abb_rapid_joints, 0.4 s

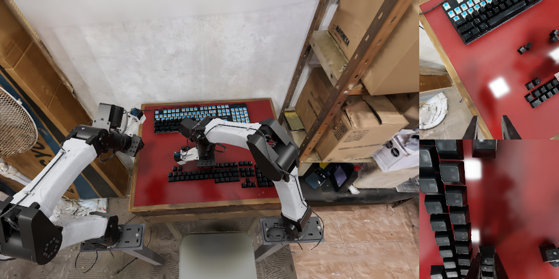R joints 48 118 85 -56 0 -44, 258 -18 24, 1 2 -100, 100 4 1, 14. L joints -14 69 55 -47 7 12, 281 218 154, 44 -23 -87, -47 -88 0, 26. Camera -164 -28 853, 54 -1 -84, -4 -100 -1
T_ROB_R: MoveAbsJ [48.5,118.2,85.5,-56.0,0.0,-44.2], vmax, fine, tool0;
T_ROB_R: g_MoveTo 14.1;
T_ROB_L: MoveAbsJ [-14.3,68.9,55.4,-47.5,7.0,11.8], vmax, fine, tool0;
T_ROB_L: g_MoveTo 26.2;

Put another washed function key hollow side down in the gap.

T_ROB_R: MoveAbsJ [48.3,119.0,85.0,-55.3,-0.2,-44.8], vmax, fine, tool0;
T_ROB_R: g_MoveTo 10.0;
T_ROB_L: g_MoveTo 25.7;
